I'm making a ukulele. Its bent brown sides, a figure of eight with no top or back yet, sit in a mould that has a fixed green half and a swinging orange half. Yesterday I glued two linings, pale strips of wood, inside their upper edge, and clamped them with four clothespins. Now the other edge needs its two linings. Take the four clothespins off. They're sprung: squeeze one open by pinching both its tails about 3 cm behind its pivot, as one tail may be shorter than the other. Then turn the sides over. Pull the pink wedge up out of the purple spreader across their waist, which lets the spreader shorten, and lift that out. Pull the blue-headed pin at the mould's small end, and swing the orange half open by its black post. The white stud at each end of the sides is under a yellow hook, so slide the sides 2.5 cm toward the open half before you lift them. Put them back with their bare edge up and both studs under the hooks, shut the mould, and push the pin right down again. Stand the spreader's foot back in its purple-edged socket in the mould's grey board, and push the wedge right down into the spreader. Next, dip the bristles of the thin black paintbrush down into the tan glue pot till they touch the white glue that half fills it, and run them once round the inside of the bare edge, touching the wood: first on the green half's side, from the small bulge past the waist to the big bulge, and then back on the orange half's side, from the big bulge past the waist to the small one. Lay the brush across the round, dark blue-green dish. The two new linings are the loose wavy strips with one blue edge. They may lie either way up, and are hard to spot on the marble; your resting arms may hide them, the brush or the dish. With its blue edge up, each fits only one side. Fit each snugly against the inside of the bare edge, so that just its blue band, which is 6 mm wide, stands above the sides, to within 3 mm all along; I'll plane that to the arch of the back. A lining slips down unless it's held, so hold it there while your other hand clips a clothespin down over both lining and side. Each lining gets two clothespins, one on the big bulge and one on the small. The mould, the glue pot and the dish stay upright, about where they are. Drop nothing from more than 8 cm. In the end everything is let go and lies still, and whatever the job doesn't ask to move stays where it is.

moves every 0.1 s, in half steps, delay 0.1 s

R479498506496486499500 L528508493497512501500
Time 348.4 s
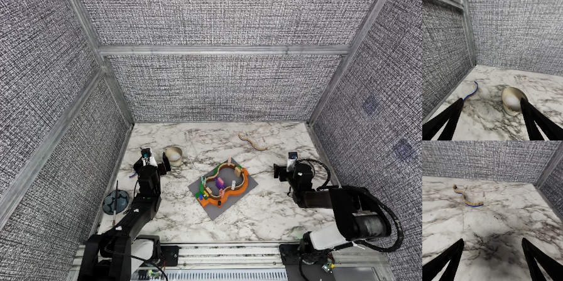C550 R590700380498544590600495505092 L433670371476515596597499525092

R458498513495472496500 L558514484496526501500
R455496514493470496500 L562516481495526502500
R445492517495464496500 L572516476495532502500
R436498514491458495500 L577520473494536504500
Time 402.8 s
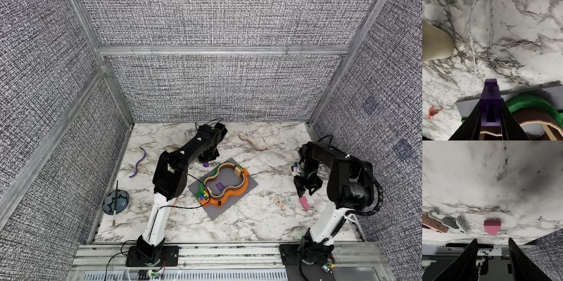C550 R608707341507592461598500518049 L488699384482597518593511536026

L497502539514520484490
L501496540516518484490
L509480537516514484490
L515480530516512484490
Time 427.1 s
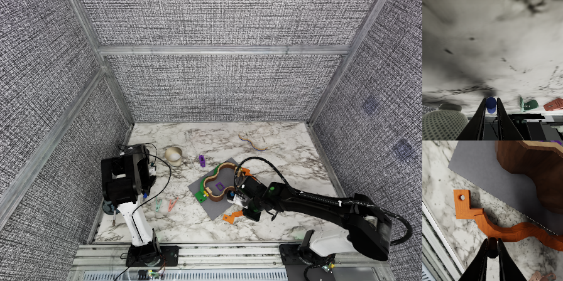C550 R538706321475597508535501594015 L419713346495594468599500485016

R530500500501488498500
R530500500501488498500
R528500499501488498500
R523500500501492498500
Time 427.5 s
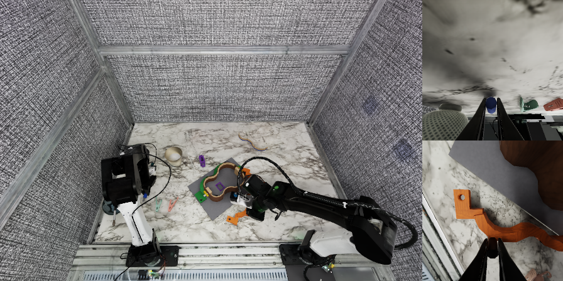C550 R541706321475597506529501596015 L419713346495594468599500485016

R517500500
R513500500
R511500499
R511500499
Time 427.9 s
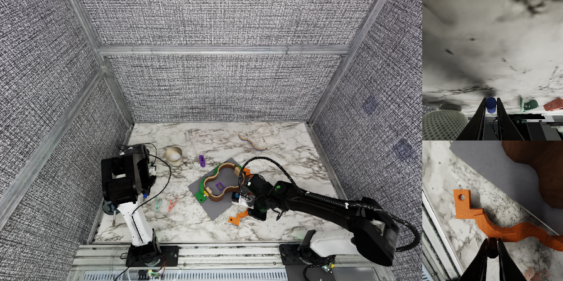C550 R542706321475597506527501596015 L419713346495594468599500485016

R508500501
R506500500
hold
hold
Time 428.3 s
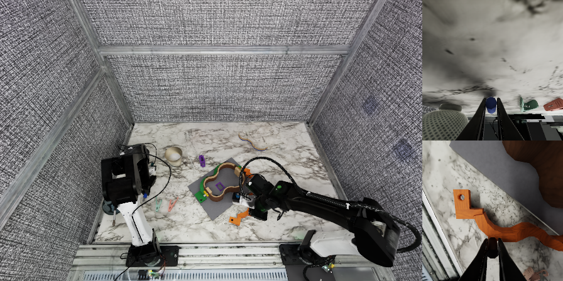C550 R543706321475597506526501596015 L419713346495595468599500485016

hold
R502500501500502500517
R502500501500502500517
R498498499500500500511
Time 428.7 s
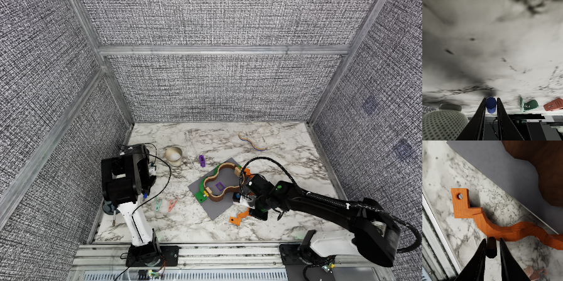C550 R545707322478597507528499596031 L419713346495594468599500485016

R491494497
R489494496
R489494496
R498462495
R506432494
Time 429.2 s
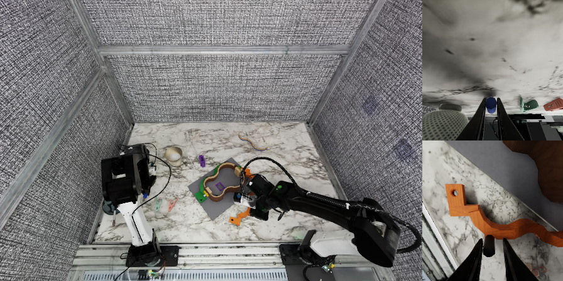C550 R545707322478597507528499596031 L419713346495594468599500485016

R503434497
R501456496
R499472510497484497500
R493468527497470490500
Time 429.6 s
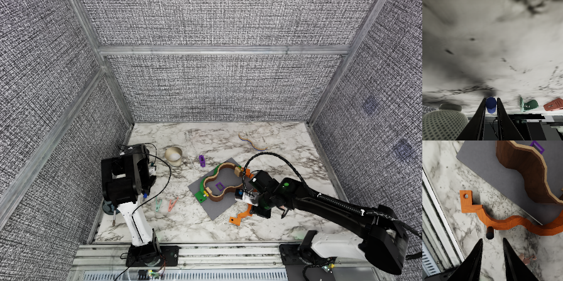C550 R546699322477597508527499596031 L419713346495595468599500485016

R480458546499456491500
R474462550501448492500
R483476545499444491500
R486484540498442489500
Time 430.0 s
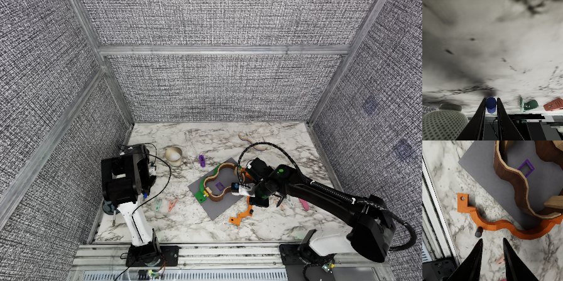C550 R541692331479598506508496600031 L419713346495595468599500485016

R488490540497440490500
R486492542496440492500
R487498544496440494500
R487502544494440494500
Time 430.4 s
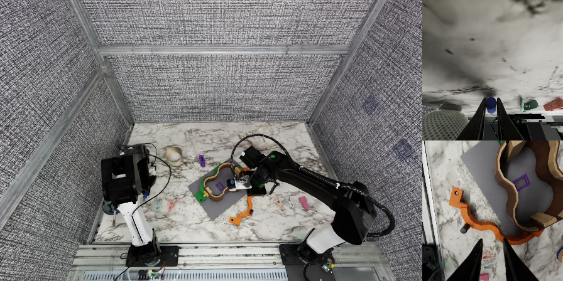C550 R539690340483598501482496598031 L419713346495595468599500485016

R488510540493442496500
R490514535492446497500
R494514523492454497500
R496514518492462499500
